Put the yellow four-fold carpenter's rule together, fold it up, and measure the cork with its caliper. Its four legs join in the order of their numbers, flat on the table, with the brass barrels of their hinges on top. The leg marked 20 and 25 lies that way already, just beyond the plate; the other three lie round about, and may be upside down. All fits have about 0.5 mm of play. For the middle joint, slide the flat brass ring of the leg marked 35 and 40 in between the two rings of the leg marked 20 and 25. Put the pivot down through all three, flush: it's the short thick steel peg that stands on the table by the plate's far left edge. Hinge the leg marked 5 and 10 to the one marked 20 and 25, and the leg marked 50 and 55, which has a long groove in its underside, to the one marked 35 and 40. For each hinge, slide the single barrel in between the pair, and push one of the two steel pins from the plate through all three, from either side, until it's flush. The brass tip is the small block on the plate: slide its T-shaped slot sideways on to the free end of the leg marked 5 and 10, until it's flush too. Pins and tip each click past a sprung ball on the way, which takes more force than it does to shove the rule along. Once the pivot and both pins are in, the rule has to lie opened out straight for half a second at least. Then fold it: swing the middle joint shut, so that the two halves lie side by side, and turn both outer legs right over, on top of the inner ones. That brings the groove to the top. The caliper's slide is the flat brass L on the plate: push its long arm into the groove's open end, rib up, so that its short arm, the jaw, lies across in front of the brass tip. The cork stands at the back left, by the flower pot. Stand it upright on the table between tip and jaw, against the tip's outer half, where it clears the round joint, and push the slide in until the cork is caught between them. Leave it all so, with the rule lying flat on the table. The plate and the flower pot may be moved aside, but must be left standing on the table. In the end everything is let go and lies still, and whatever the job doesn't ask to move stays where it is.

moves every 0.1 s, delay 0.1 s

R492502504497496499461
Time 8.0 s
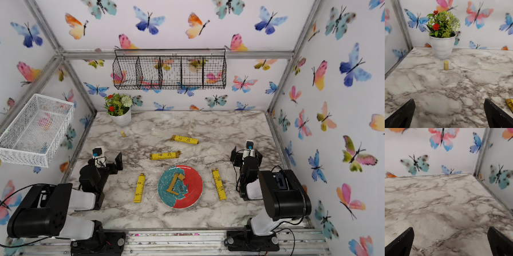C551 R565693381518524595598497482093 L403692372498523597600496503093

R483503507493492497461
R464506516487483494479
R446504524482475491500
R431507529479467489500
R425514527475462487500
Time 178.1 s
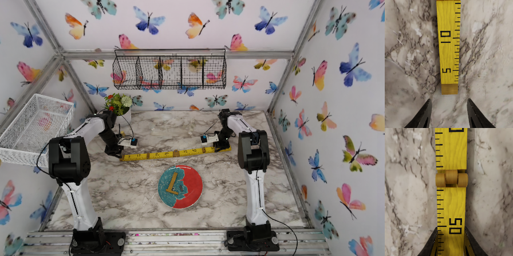C551 R531718395473596494487503599030 L409708382510599499507498400048

R497502498
R498501499
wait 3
R498501500
R497501500
R498501500
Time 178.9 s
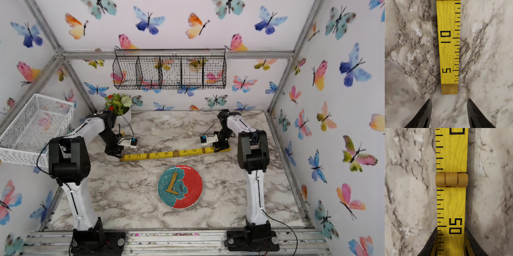C551 R531718395472596493487503599030 L409708382510599499507498400048

R498501500
hold
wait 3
R499501500500500500514
R499501500500500500514
R500501500500500499509
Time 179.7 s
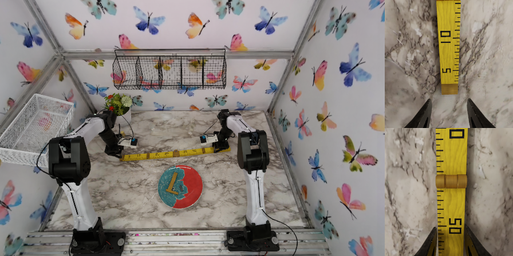C551 R530718395471596493487503599043 L409708382510599499507498400048

R502501501
R503501501
R503501501
R503496501
R503490501
R503480501
R503471500
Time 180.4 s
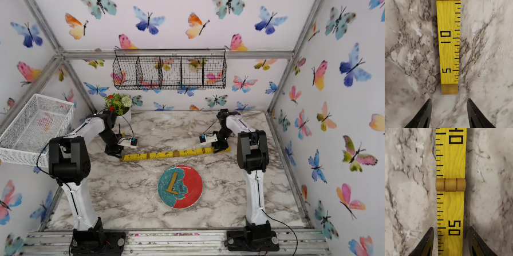C551 R529716395471596494487503599043 L409708382510599499507498400048

R500468493
R497467487
R486467471498506497500
R476466460497512496500
R466473445495527492495
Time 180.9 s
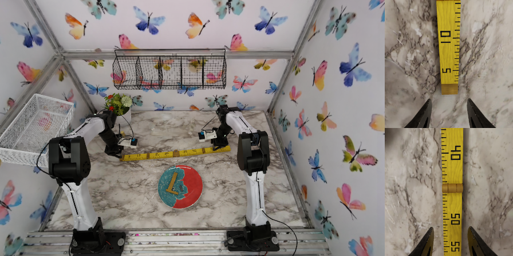C551 R525706389472596492491505599043 L409708382510599499507498400048

R461482442494540489495
R459492441494553487495
R460497445496561486495
R461499448499567487495
R462498450502571488495
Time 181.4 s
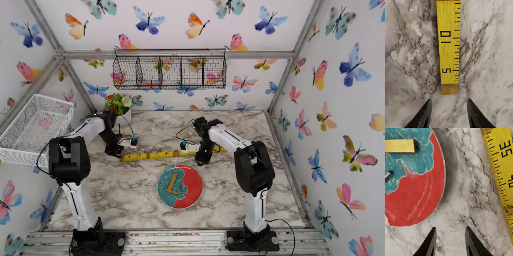C551 R505702361485599493541512591035 L409708382510599499507498400048

R465498453505569491495
R466500455507566493495
R472504463507552495495
R478508473507539497495
R488508486506526498495
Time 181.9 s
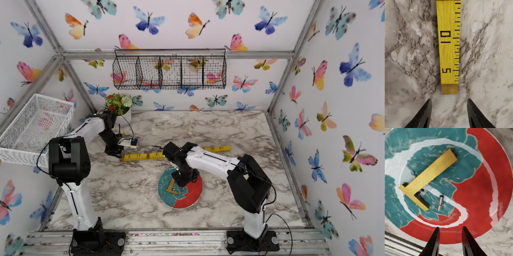C551 R489704338496600501586504551027 L409708382510599499507498400048

R494508495506518499500
R499506502505511499500
R502505506505507499500
R503503506505503498500
R504503506504502498500
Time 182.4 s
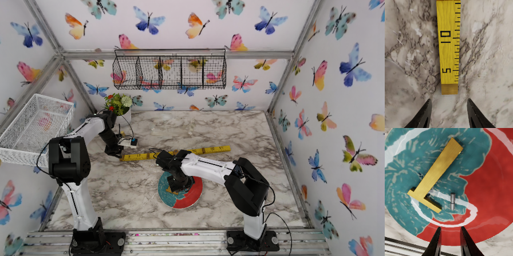C551 R487705336496600503593503538024 L409708382510599499507498400048

R504503505504501498500
R504503505504501498500
R503502504503500498500
R502500503
R500500502
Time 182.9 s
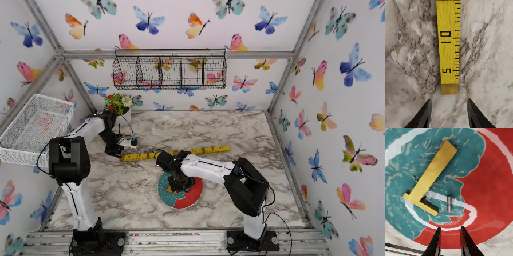C551 R488706337498600506593500537024 L409708382510599499507498400048

hold
hold
hold
hold
R499508501
R498514502
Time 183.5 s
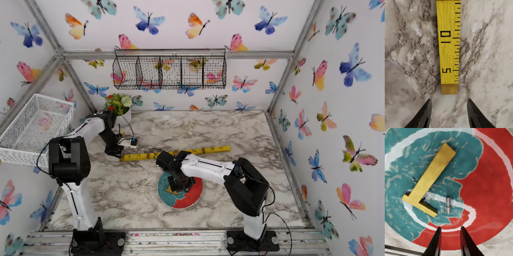C551 R488706337497600507593500537024 L409708382510599499507498400048

R497519503
R498519502
R499518502
R500515501
R500515501
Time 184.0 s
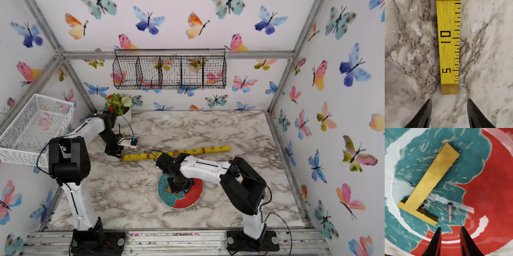C551 R487710338497600507593500537024 L409708382510599499507498400048

R500515501
R500516501
R501515501
R501512500
R501509500
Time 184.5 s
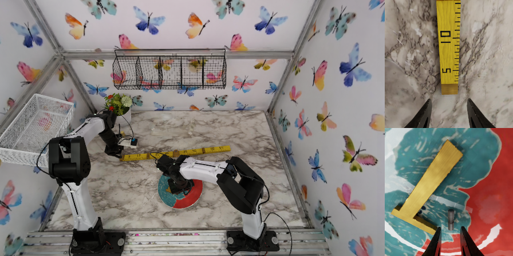C551 R487714338497600507593500537024 L409708382510599499507498400048

R501507500
R502506500
R502507500
R502506500
R502504499
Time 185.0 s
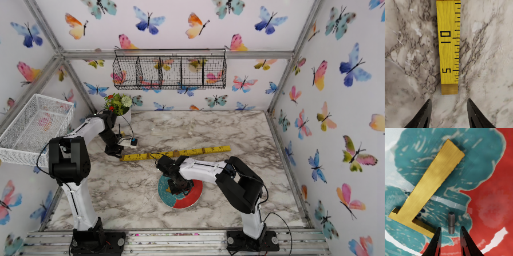C551 R487715338497600507593500537024 L409708382510599499507498400048

hold
hold
hold
hold
R499499500500499501494
R499499500500499501494
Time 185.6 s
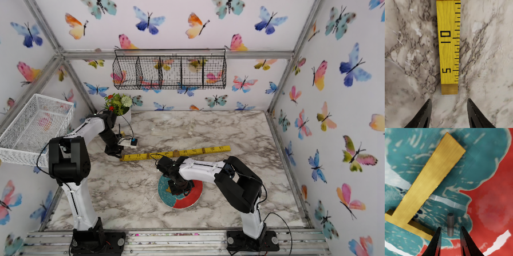C551 R488716338498600506593499538022 L409708382510599499507498400048

R499499500500499500488
R499499500500500500490
R499498500500500500492
R500498500500500500494
R500499500500500500495
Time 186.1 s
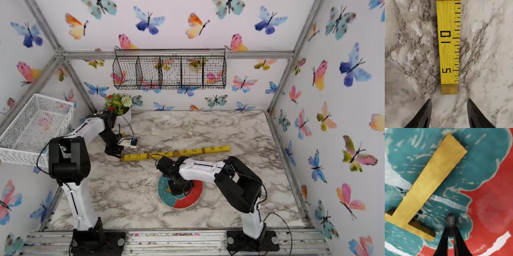C551 R487716338498600507592499538007 L409708382510599499507498400048

R499498501500500501495
R499499501500500501495
R499499500500500501495
R499495500500500501504 L508500501501499498500
R499491500 L517500502502499496500
R500481500 L537499504504498490500
R499471501 L554498506506497485500
R503463509 L572494509508497480500
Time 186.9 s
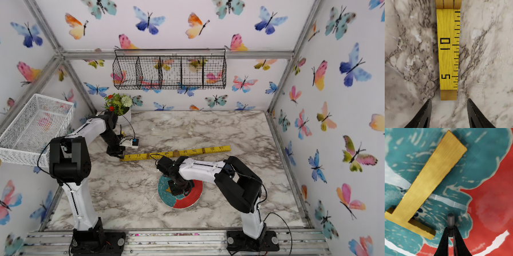C551 R488715337499600505592499538007 L415710382516599499508497400048

R509458516 L580489513509496477500
R523463530501504501500 L582484516510495475500
R534470540501506500500 L583482518510494473500
R542479549500510499500 L583481517508495472500
R545485554500512499500 L584480517507495472500
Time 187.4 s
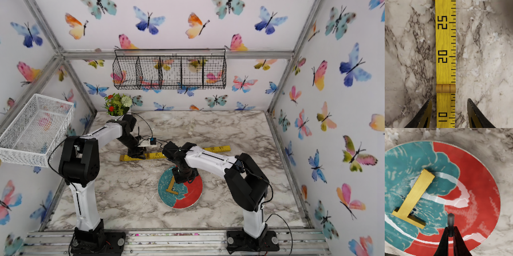C551 R496704350498600507595500531007 L445711383540592504511500401048

R544491556500512500500 L584481517505496471500
R543499555500512499500 L584486516503497471500
R538512547498508498500 L578494514501498474500
R533518541498505498500 L573500513499499478500
R522524529 L562502513500499483500
